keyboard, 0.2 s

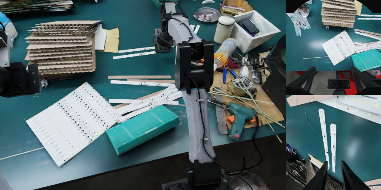R 62 660 744, -22 87 44, 14 47 -87, 33. L -307 407 320, -11 87 47, 98 1 21, 92. Camera 717, -1 81 59, 100 1 0

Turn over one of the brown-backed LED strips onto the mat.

R> d25 r3 s48 k6 e6 l7 z5
